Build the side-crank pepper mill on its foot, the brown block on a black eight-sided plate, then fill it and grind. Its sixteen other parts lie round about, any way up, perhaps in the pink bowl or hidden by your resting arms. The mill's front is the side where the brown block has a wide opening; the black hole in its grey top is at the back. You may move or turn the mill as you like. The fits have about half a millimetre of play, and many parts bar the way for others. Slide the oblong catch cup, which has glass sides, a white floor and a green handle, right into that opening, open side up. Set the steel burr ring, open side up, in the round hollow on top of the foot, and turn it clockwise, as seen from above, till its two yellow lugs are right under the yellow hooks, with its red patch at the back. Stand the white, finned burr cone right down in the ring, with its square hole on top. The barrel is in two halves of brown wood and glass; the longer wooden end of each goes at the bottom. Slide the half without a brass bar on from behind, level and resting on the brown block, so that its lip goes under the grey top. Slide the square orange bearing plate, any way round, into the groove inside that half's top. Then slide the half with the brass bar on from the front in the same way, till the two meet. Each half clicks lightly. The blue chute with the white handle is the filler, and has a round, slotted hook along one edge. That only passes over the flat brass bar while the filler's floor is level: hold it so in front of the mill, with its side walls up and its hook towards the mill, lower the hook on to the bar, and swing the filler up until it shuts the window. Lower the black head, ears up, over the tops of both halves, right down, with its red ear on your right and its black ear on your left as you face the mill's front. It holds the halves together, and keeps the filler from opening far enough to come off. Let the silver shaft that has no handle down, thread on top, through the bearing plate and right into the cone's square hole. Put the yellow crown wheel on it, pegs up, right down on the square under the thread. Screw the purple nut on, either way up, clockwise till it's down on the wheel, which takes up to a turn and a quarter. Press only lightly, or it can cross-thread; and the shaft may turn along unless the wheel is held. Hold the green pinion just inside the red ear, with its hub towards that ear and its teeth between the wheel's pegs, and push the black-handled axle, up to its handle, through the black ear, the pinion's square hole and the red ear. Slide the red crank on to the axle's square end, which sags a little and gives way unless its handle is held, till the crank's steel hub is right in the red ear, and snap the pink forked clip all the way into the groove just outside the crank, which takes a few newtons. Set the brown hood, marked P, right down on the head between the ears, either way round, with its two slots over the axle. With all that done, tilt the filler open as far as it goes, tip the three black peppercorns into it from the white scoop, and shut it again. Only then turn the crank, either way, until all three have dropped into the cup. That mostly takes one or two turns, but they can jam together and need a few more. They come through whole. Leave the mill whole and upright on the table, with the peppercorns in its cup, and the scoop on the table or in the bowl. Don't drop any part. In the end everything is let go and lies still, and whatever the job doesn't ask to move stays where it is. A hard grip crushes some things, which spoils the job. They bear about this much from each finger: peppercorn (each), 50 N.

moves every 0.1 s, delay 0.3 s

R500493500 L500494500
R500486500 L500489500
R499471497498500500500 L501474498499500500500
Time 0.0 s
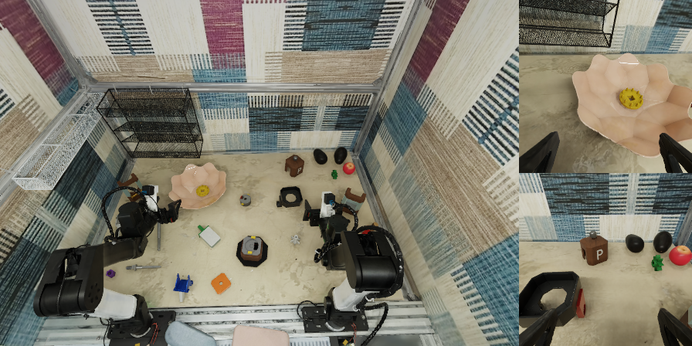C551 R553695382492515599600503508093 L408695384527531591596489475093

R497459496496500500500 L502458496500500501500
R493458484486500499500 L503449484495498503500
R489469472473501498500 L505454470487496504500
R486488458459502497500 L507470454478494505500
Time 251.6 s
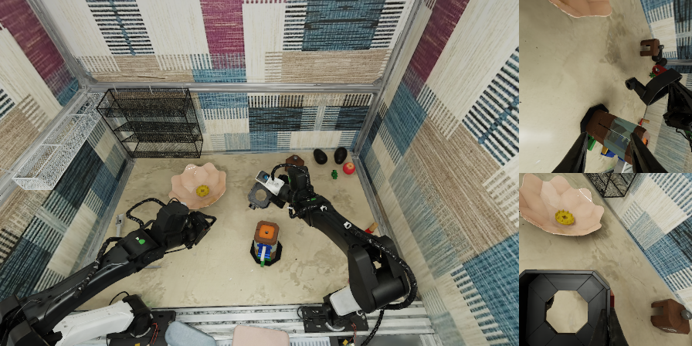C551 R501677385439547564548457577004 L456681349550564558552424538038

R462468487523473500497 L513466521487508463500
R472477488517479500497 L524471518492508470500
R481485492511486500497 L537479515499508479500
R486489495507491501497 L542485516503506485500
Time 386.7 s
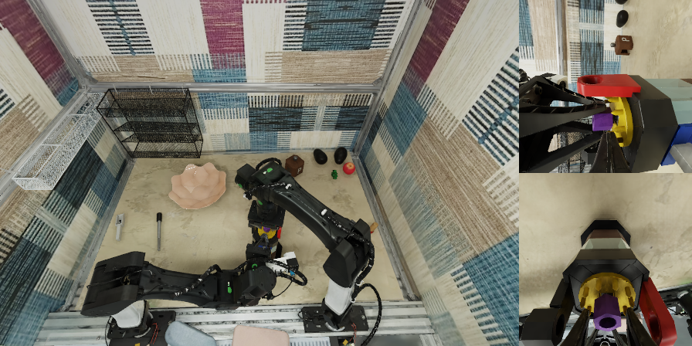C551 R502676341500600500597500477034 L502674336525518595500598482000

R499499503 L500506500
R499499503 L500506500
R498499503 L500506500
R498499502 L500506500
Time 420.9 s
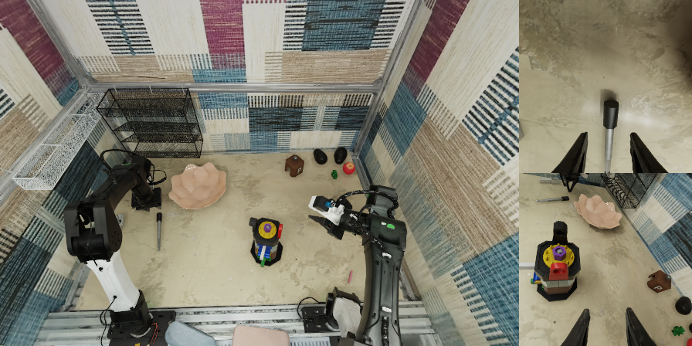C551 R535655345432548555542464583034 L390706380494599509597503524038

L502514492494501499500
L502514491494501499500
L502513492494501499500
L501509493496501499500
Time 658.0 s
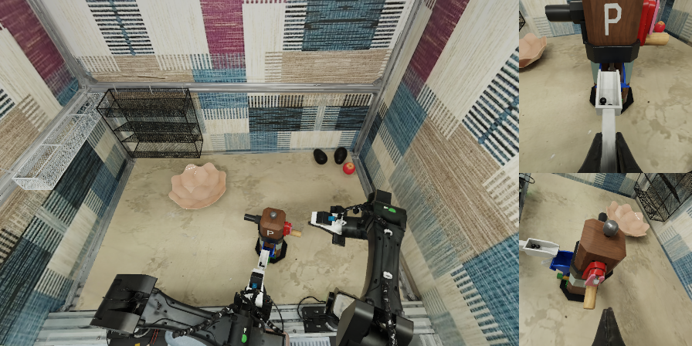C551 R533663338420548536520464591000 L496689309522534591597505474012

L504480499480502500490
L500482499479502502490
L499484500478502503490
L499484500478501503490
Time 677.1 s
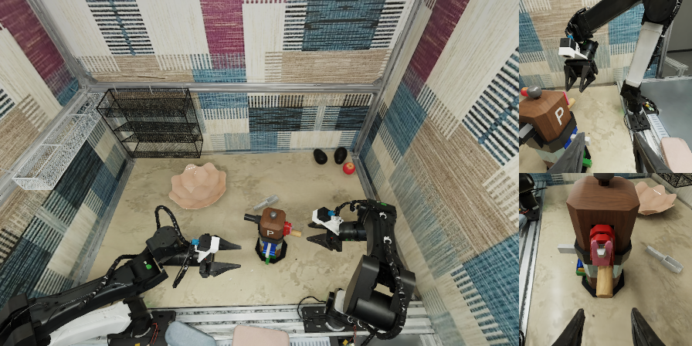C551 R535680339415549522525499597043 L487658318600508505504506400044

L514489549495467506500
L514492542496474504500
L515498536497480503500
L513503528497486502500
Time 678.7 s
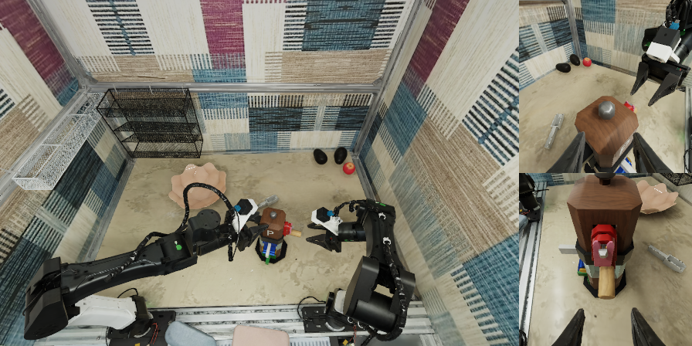C551 R534680338415549521525500597043 L499657341583526549550501413044

hold
hold
hold
R496502501 L504500502
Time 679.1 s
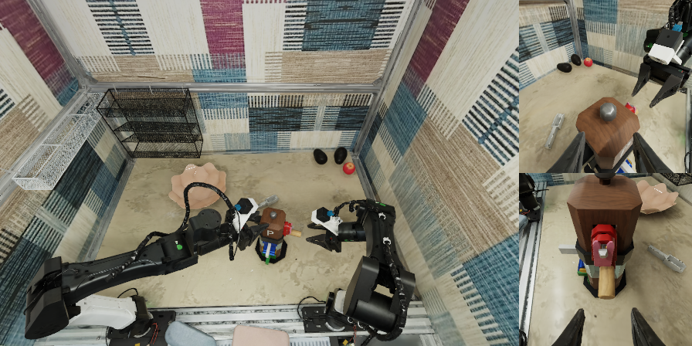C551 R534680338415549521525500597043 L500657342583526549551500414044

R492504502 L508502505
R486508503 L514504510
R483509506 L517506514
R482509509 L517504514
R484508513501503501500 L516502513
R489505514501504501500 L512499510
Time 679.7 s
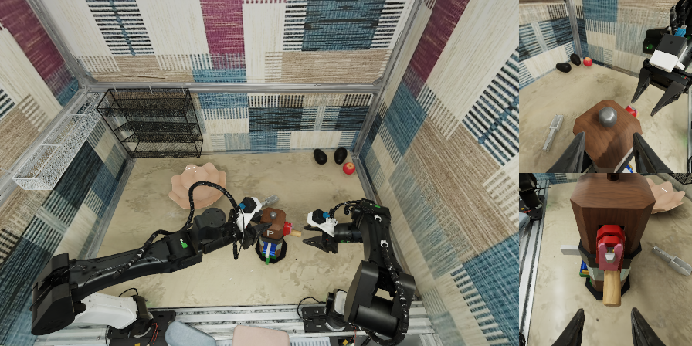C551 R531682337415550519522501598043 L503659343583526549551500414044

R493502513501504502500 L509497508
R497499511502503501500 L504497505
R499498509502502501500 L501497503
R500497507 L500498503
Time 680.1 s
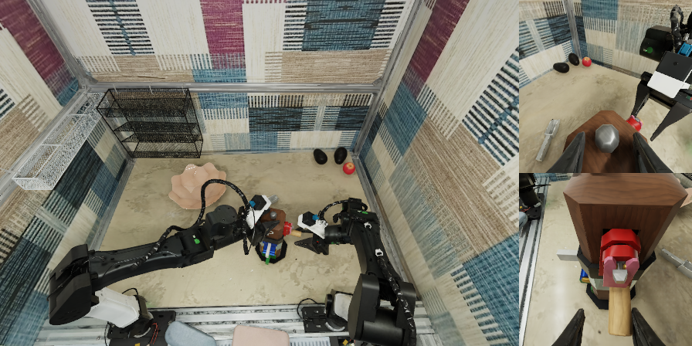C551 R525686338416550518522501598043 L508661346583527549551500414044

R500498505 L500499502
R500498504 L500499502
R500498504 L499499502
R500498503 L499500502
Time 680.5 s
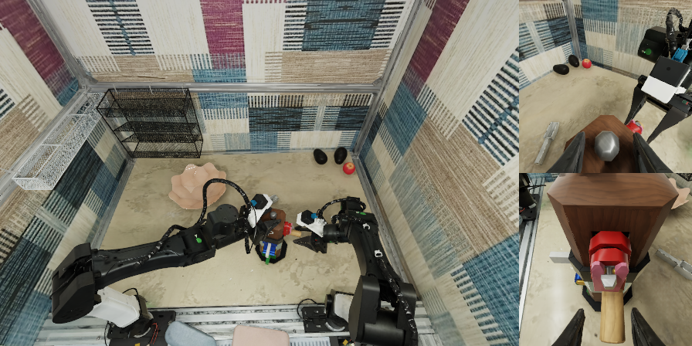C551 R525686339416550520523501597043 L509661347583526549551500414044

R499498502
R499498501
hold
hold
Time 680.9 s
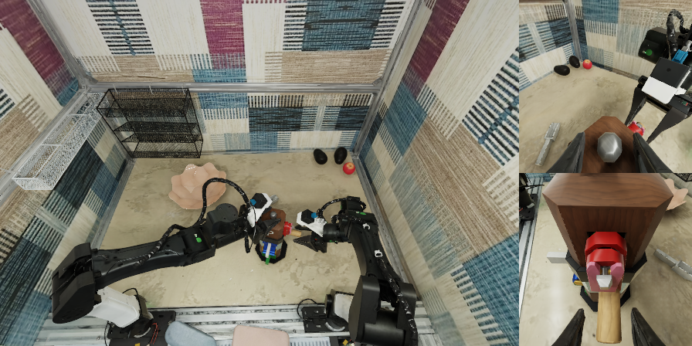C551 R525686340416550521524500597043 L509660347583525550551500414044

hold
hold
hold
R500498500500500501469 L500500500500500500466
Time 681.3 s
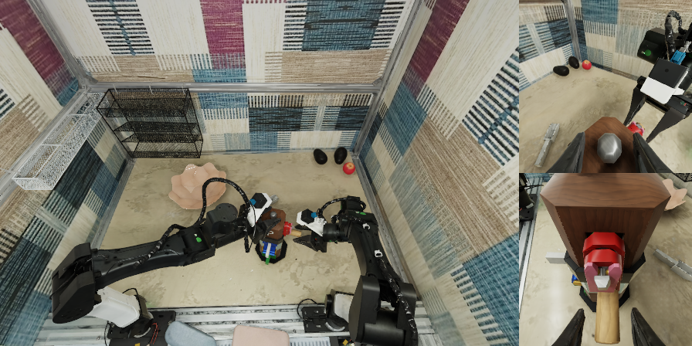C551 R525686340416550521524500597043 L509660347583525549551500414044

R500499500500500501469 L500500499500500500466
R500499500500500501483 L500499500500500500482
R500499500500500500494 L500500500500500500491
R500499500500500500494 L499503499500500501491
R500499500500500500494 L499506499499500502491
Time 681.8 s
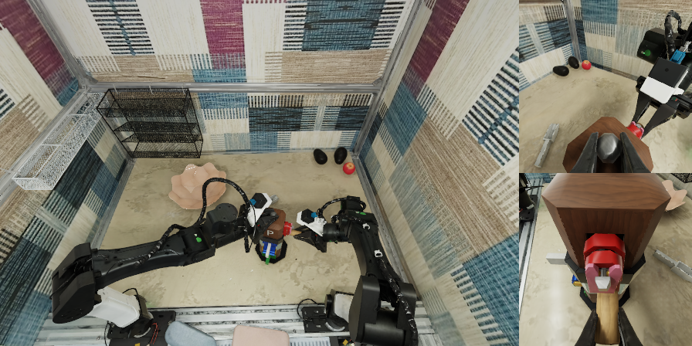C551 R525686340416550521524500597019 L509660347583525549551500414020

R499499497500500500504 L498509499499500503490
R499499494 L498512499498500504490
R497498489 L498512499498500504490
R496498485 L498511499498500504490
R495495480 L498511499498500504490
R494492478 L498511499498500504490
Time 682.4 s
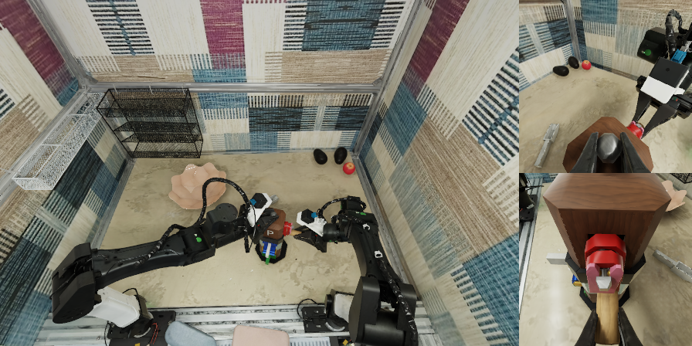C551 R525685340416550521524499597019 L509660347584525549551500414020

R494486477 L498511499498500504490
R494481478 L498511498498500504490
R496476483 L498511498498500504490
R497471487 L498511499498500503490
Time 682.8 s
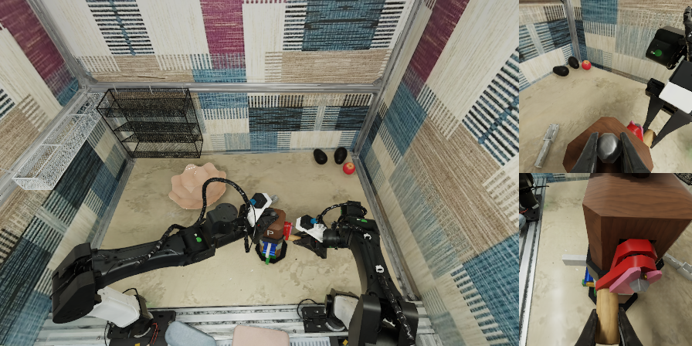C551 R523683333416550521524498597019 L509660347584525549551500414020

R499469494497501501500 L498511499498500503490
R500468500 L498511499498500503490
R502470507 L498511499498500503490
R503472513 L498510499498500503490
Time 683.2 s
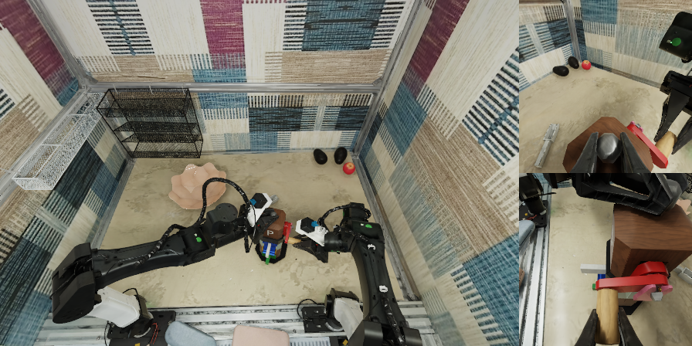C551 R522677330416550522524498597019 L509660347584525549550500414020

R504477518 L498510499498500503490
R505481523 L498510499498500503490
R506488527 L498510499498499503490
R507492530 L498510499498499503490
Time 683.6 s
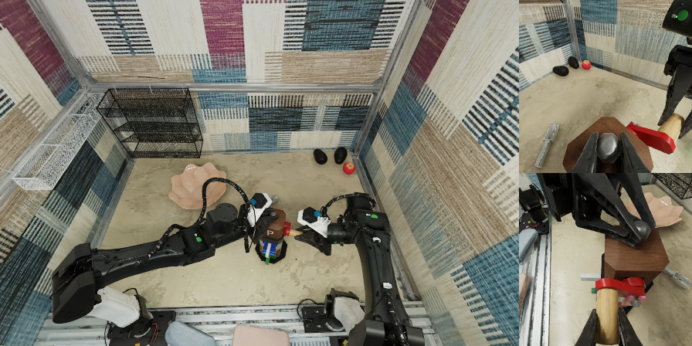C551 R523668332416550522525500597019 L509660347584525549550500414020

R507500530503499501500 L498510499498500503490
R507506530503499501500 L498508499
R506513528504499501500 L499508499
R506518526504499500500 L499508499
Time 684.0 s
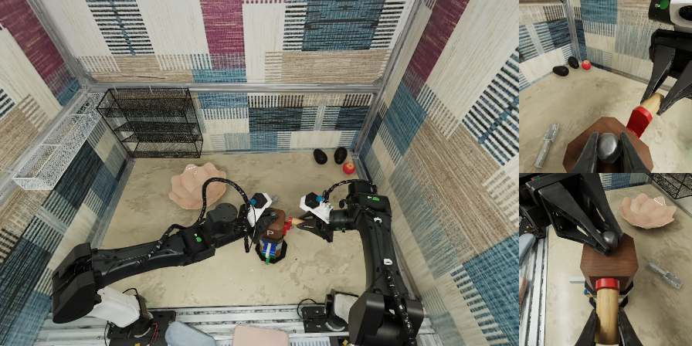C551 R526665341416550520526504597019 L509660347584525549550500414020

R504523519504499500500 L499508499
R503528515504500500500 L499508499
R501531508504500500500 L499508499
R500533502 L499507499
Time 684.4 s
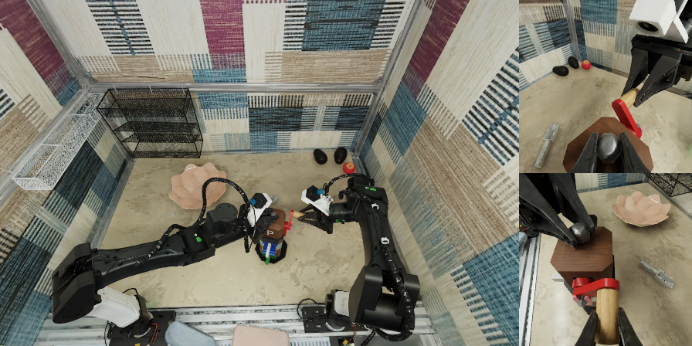C551 R527669347416550520525504597019 L509660347584525549550500414020

R498531493 L499507499
R496528487 L499507499
R494520481 L499507499
R494514478503499499500 L499507499
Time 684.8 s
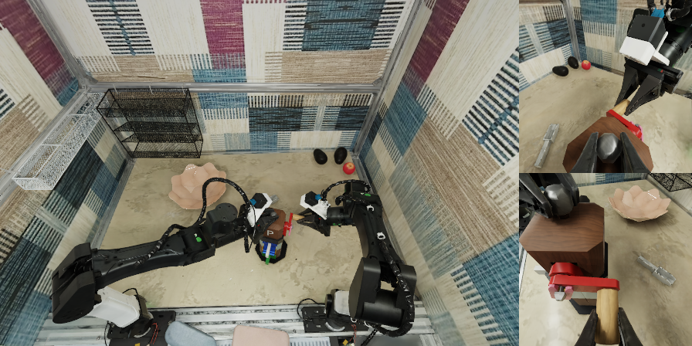C551 R528678349416549521525501597019 L509660347584525549550500414020

R493508475 L499507499
R493503473 L499507499
R493495472 L498507500
R493490472 L498507500
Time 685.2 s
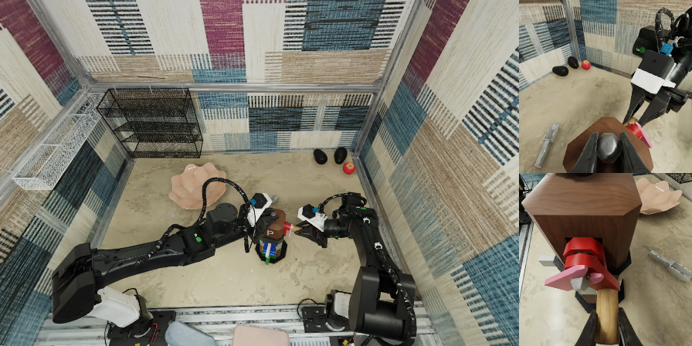C551 R526685342415549521525501597019 L509660347584525549550500413020

R494483475 L499507499
R494478478 L499507499
R496474485 L499507499
R497470489 L499507499
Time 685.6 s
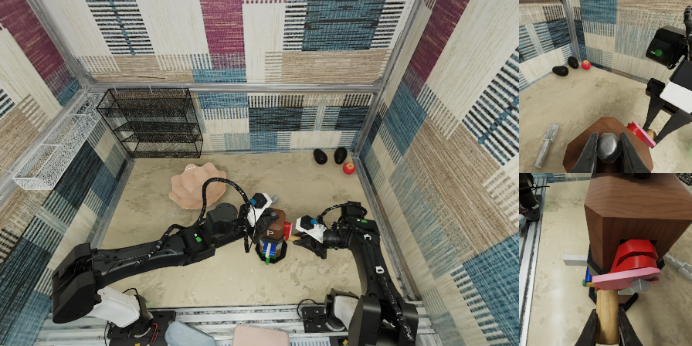C551 R523683333416550522524498597019 L509660347584525549550500414020

R499468496497501501500 L499507499
R501468502 L499507499
R503470510 L499507499
R504474515 L499507499
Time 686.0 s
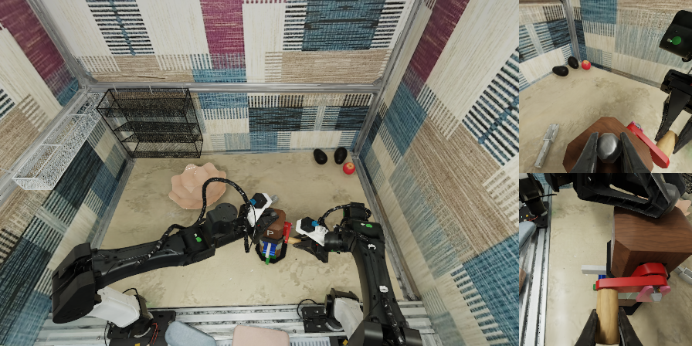C551 R522676330416549522524499597019 L509660347584525549550500414020

R502484509 L499507499
R501492504 L499507500
R500496500 L499507500
R500496500 L499507499
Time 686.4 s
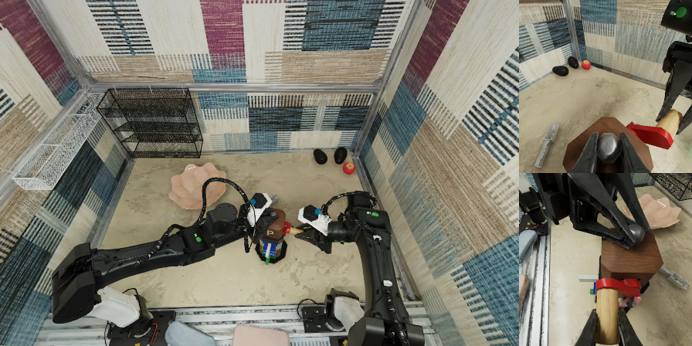C551 R524666334416550522526501597019 L509660347584525549550500414020

R500496500 L499507499
R500496500 L499507499
R500496500 L499507499
R499497500 L499507499
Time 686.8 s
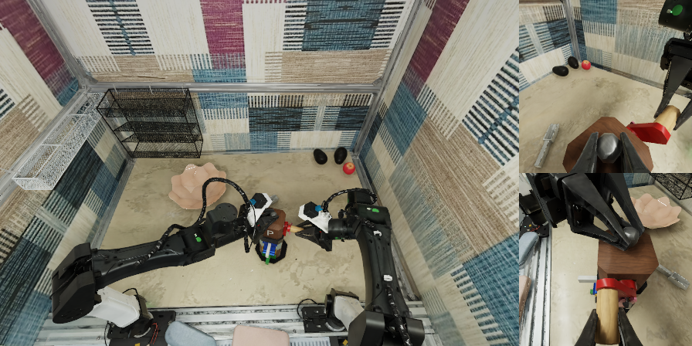C551 R524666334416550521525501597019 L509660347584525549550500414020

R499497499 L499507500
R499497499 L499507500
R499497499 L499507499
R499497499 L499507499
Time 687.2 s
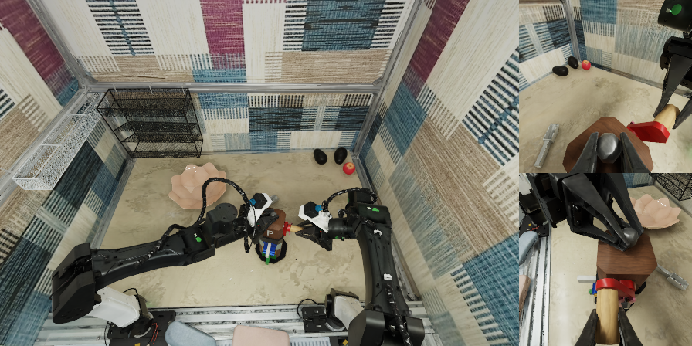C551 R524666334416550521525501597019 L509660347584525549550500414020

R499498499 L499507499
R499498499 L499507500
R499498499 L499507499
R499498499 L499507499
R500498499 L499507499
R500498499 L499507500
R499498499 L499507500
R499499499 L499507500
R499499499 L499507500
R502495508 L499507500
R504491517 L499507500
R506493526 L499507500
R506497529 L499507500
R506504530 L499507499
R506509532504500501500 L500507499
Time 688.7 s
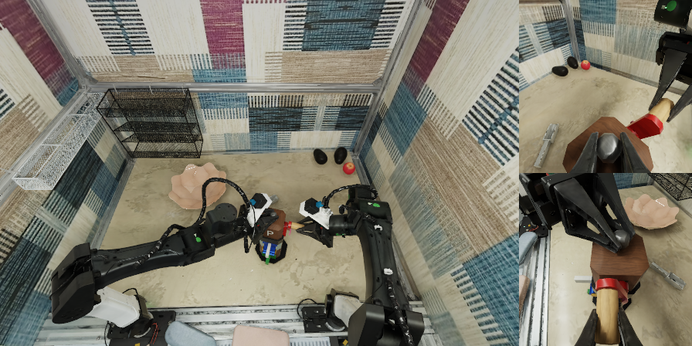C551 R525664337416551520525502597019 L509660347584525548550500413020

R507517531505500500500 L499507500
R507524531505500500500 L499507500
R505531526505500499500 L499507500
R504537521505500499500 L499507500
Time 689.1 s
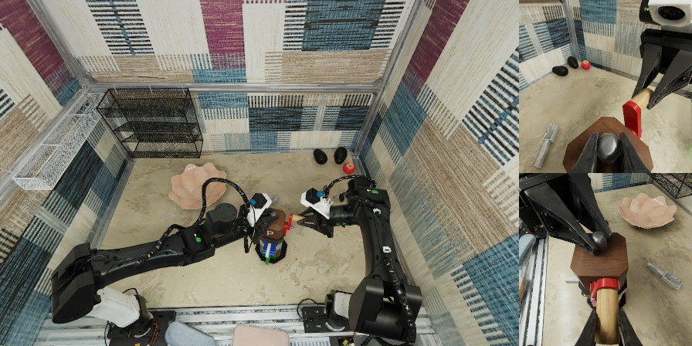C551 R526665343415550519524505597019 L509660347584525548550500413020

R501541512504500499500 L499507500
R500544504502500498500 L499506500
R497544494 L500507499
R495541486 L500507500
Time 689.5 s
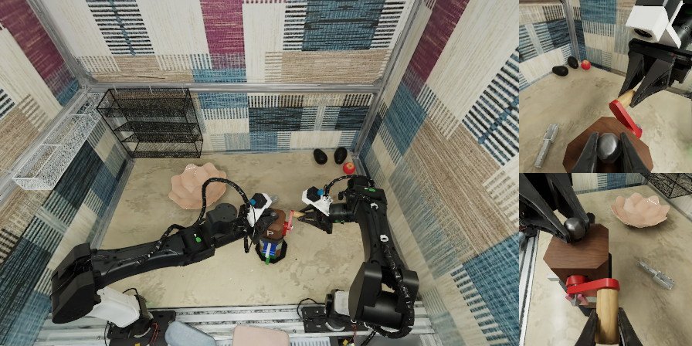C551 R527670348415548521525502597019 L509660347584525549550500413020

R493533477498499497500 L499507500
R492527471498499497500 L499506501
R491519465497499498500 L499507501
R489514461495498499500 L499507502
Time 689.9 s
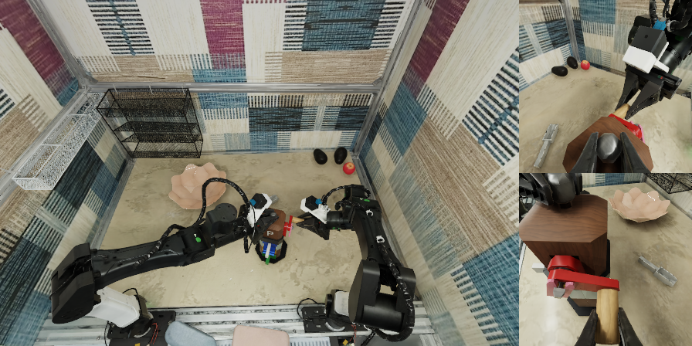C551 R527680348415547523526498597019 L509660347584525548549501413020

R488502461495498500500 L499507502499498502490
R488493465495498502500 L499507502499498502490
R490484473498499502500 L499507502
R493480482 L499507501
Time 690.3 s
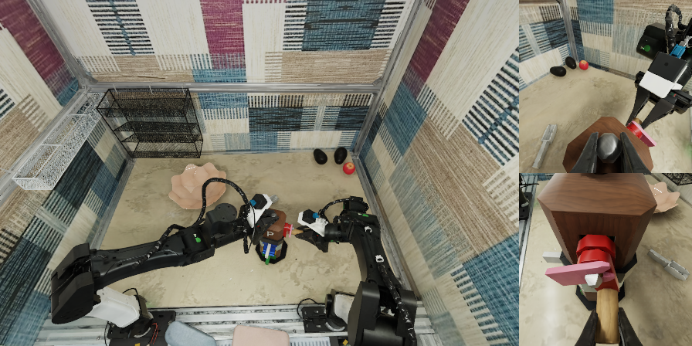C551 R525685337417551523525498597019 L509660346584525547549500413020

R496478491 L499507501
R498478496 L499506501
R501480503497500499500 L499507501
R503482507497501498500 L499507501
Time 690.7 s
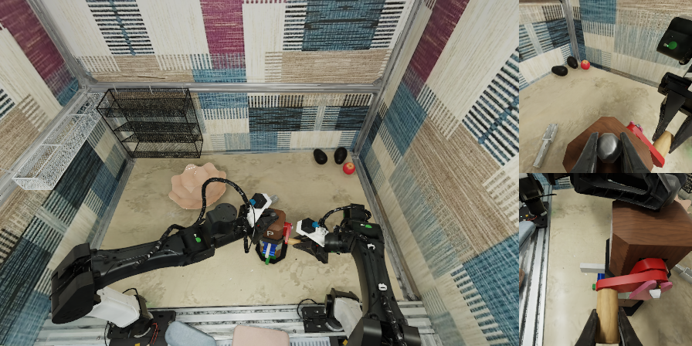C551 R522676329415548522524498597019 L509660347584525548550500413020

R504486512495500499500 L499506501
R504488514495500499500 L499506501
R505491518495500499500 L499506501
R506493522 L499506501
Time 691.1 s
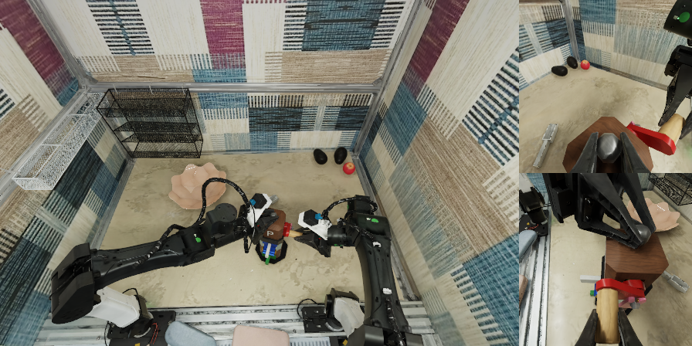C551 R523667332415548524525496597019 L509660347584525548550500413020

R507497526 L499506501
R508501530 L499507500
R508508531503499499500 L499507500
R508514533504500499500 L499506501
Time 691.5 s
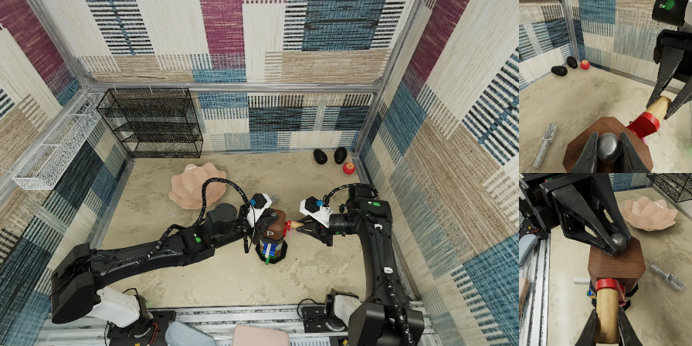C551 R524664337416549521525502597019 L509660347584525548550500413020

R508521531505500499500 L499507501
R507528529506500498500 L499506501
R506535524505500498500 L500506500
R505541518504500498500 L499506500
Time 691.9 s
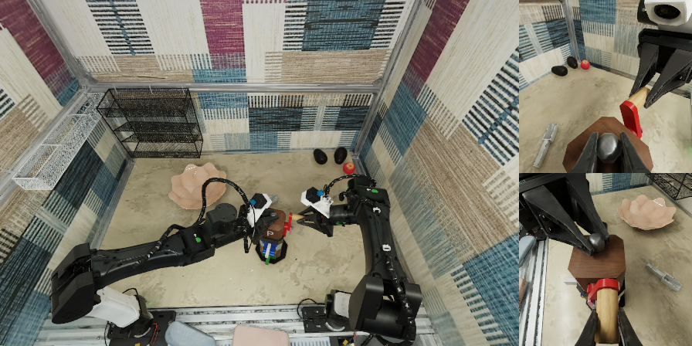C551 R526665343415549519524505597019 L509660347584525548550500413020

R503544510503500498500 L499506500
R500545502502500497500 L499507501
R497544492501499496500 L499506500
R495540484500499496500 L499506500
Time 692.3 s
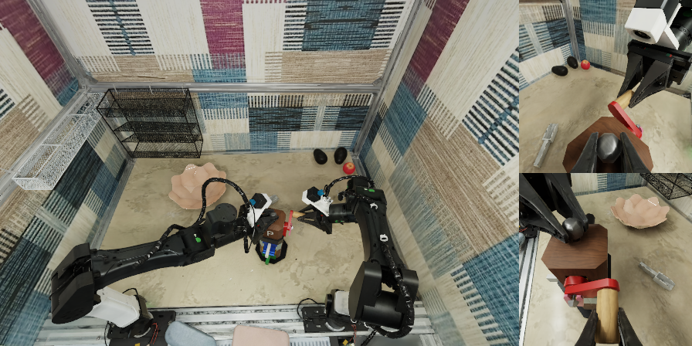C551 R527671348414547521525502597019 L509660347584525548550500413020

R494530479499499496500 L499506500
R493524476498499497500 L499506501
R493518476496499497500 L499506502
R492514477496499499500 L499507502
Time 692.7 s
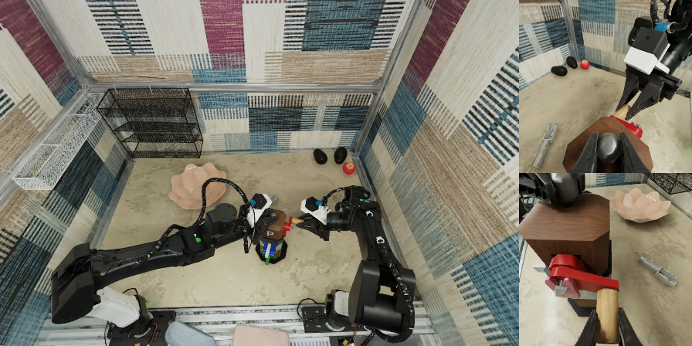C551 R527680347415547523525498597019 L509660347584525548549500413020

R493510484496499500500 L499506502
R494507488496499501500 L499506502
R495505493496499501500 L499506502
R495505495497499501500 L499506502
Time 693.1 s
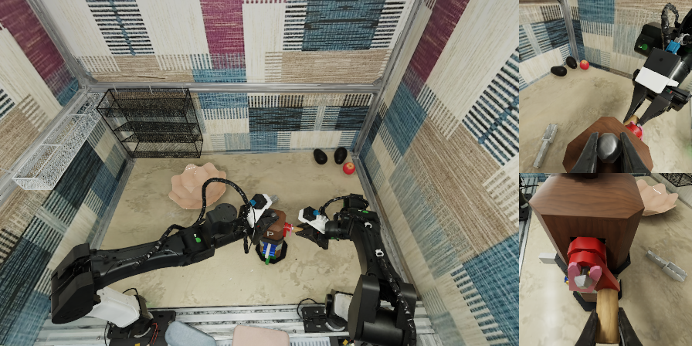C551 R526684342416550524525497597019 L509660346584525548549500413020

R495505496 L499507502
R496504496 L499507502
R497504497 L499506501
R497504498 L500506501
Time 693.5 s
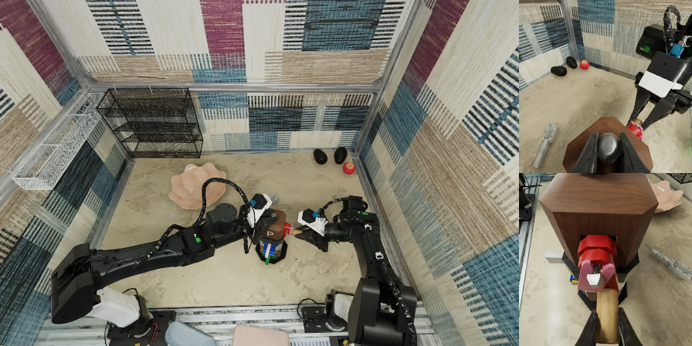C551 R526685340416550522525499597019 L509660347584525548549500413020

R498503499 L500506501
R499503501 L500507501
R500502502 L500506501
R500502502 L500506500
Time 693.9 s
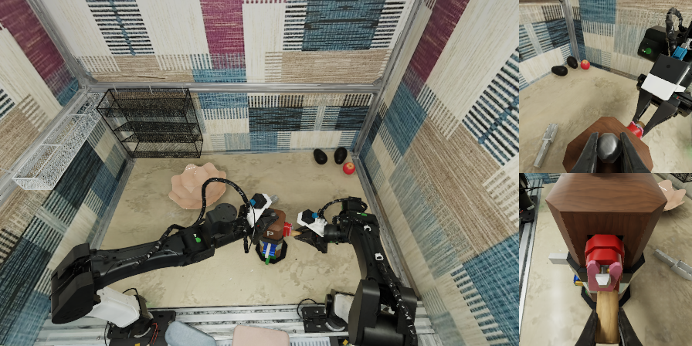C551 R525685339416550521525501597019 L509660347584525548550500413020

R501502502 L500506500
R501502501 L500507500
R501502501 L500506501
R501502501 L500506501
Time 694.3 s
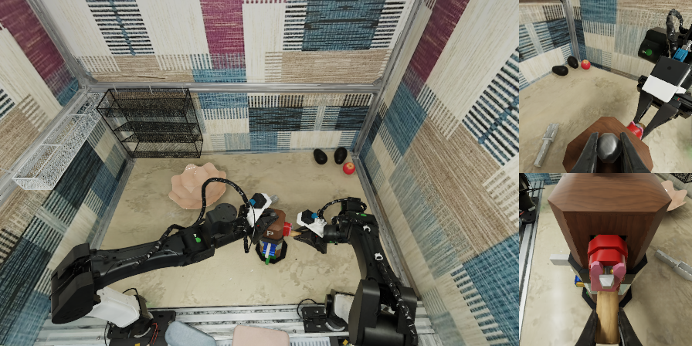C551 R525685339416549521525501597018 L509660347584525549550500414020

R501502501 L500507500
L500506500
L500506500
L500506500
R501501500 L500503500500500501490
R502500500 L500499500500500500490
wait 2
R502500500500501500518 L500500500500500500519
R502500500500501500518 L500500500500500500519
R502501500500501499512 L501496500501500499514
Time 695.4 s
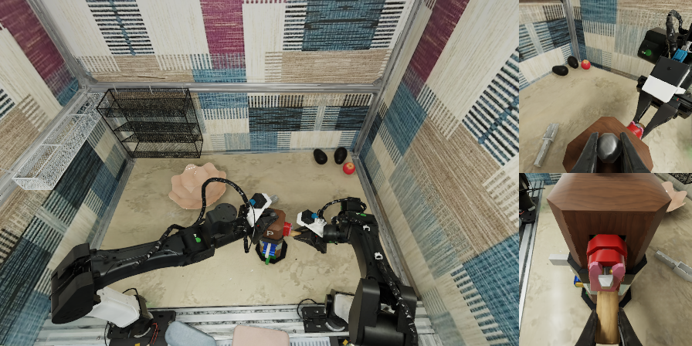C551 R525685339415549521524500597018 L509660347584525549550500414020

R503503500 L499495504
R503503500499501497500 L499495504
R503503500 L499495504
R506502499 L497494502
